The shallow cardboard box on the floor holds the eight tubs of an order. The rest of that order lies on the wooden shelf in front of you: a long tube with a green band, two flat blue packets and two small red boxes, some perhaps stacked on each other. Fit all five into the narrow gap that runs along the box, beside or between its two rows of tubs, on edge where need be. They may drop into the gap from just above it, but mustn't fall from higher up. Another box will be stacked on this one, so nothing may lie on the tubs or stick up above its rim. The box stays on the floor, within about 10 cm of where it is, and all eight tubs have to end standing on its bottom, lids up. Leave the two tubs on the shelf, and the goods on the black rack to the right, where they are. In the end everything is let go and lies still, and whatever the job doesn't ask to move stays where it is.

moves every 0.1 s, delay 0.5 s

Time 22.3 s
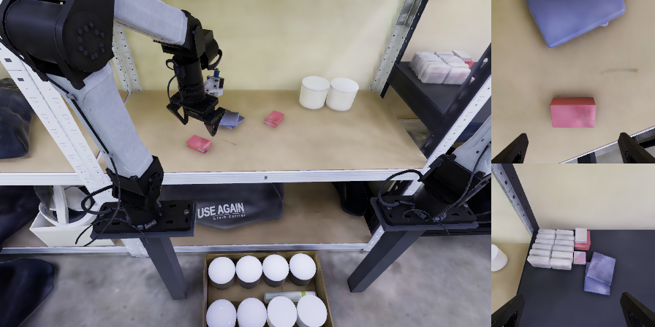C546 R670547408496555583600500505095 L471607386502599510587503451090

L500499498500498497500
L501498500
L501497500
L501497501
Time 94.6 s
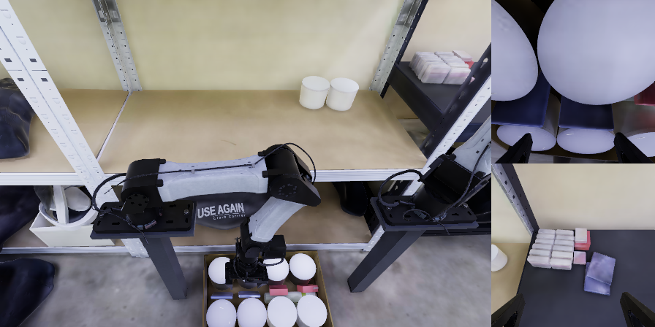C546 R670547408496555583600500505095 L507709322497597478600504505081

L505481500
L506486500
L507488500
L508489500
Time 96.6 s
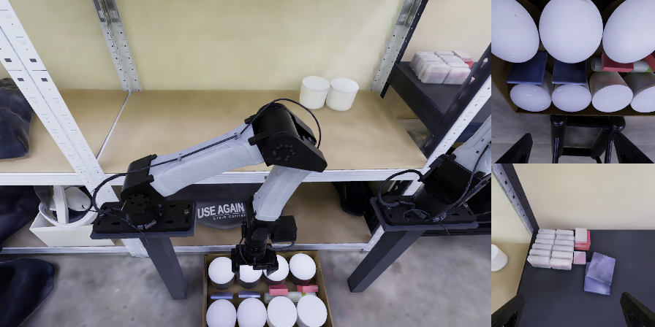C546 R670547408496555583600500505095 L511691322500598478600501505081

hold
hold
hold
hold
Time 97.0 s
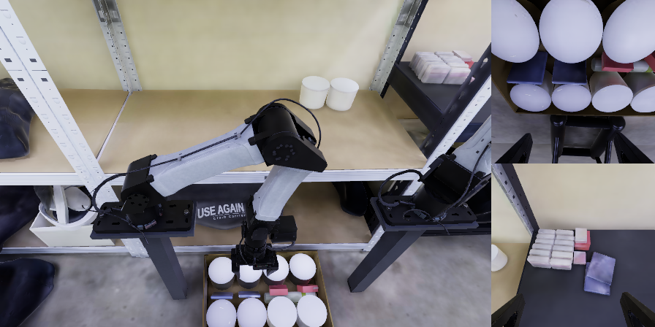C546 R670547408496555583600500505095 L511691322500598478600502505081

done
